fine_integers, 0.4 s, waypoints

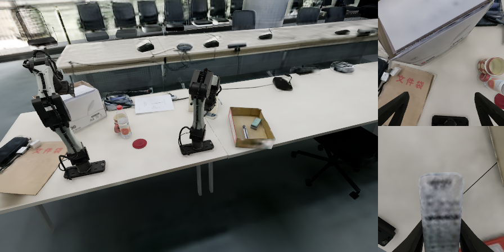R 215 -437 88, 6 17 -98, 68 -73 -9, 47. L 276 361 310, 45 2 -89, 3 -100 -1, 94. Camera -793 -48 849, 75 -20 -63, -26 -96 0
21524,-43692,8828,-27970,-10841,-1728,4722,27584,36065,31047,-30412,-370,-7305,9400

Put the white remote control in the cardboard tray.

13929,-52480,14231,-29056,-2774,-2065,3496,27572,36053,31052,-30416,-368,-7306,9400
